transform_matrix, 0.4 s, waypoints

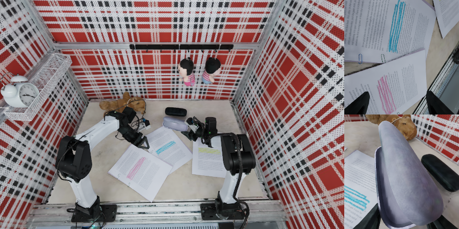R 435 -153 85, 52 76 -39, 85 -52 12, 60. L 307 90 120, -14 -53 -84, -58 -64 51, 80. Camera -112 -52 899, 63 -2 -78, -2 -100 1
right matrix: 0.112 0.845 0.522 0.435 0.393 -0.520 0.758 -0.153 0.913 0.120 -0.391 0.085; gripper: 0.060
left matrix: 0.802 -0.580 -0.145 0.307 -0.558 -0.639 -0.529 0.090 0.214 0.505 -0.836 0.120; gripper: 0.080

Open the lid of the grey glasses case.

right matrix: 0.273 0.666 0.694 0.465 0.286 -0.745 0.603 -0.181 0.919 0.034 -0.394 0.066; gripper: 0.019
left matrix: 0.969 -0.247 -0.006 0.167 -0.247 -0.968 -0.042 0.155 0.004 0.043 -0.999 0.063
